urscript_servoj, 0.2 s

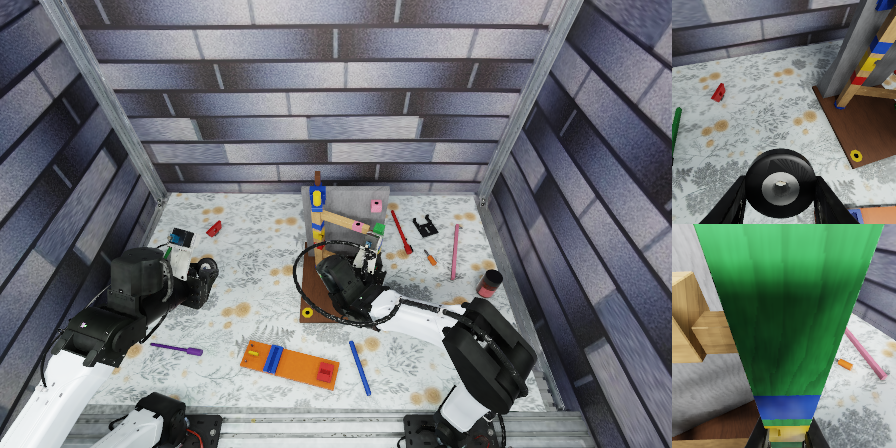R joints 46 91 52 0 66 38, 363 -150 172, 87 -41 -27, -43 -90 -1, 22. L joints -17 46 55 -43 -1 0, 260 227 261, 79 -23 -57, -29 -96 -1, 47. Camera -122 -53 875, 64 0 -77, 0 -100 0
servoj([0.8077, 1.5967, 0.8997, 0.0001, 1.1606, 0.6665]) # right
rq_move(196) # right
servoj([-0.2945, 0.8048, 0.9545, -0.7518, -0.0101, 0.0036]) # left
rq_move(127) # left

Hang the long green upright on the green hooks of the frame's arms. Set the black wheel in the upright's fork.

servoj([0.8294, 1.6207, 0.9247, -0.0117, 1.1718, 0.6804]) # right
rq_move(255) # right
rq_move(243) # left
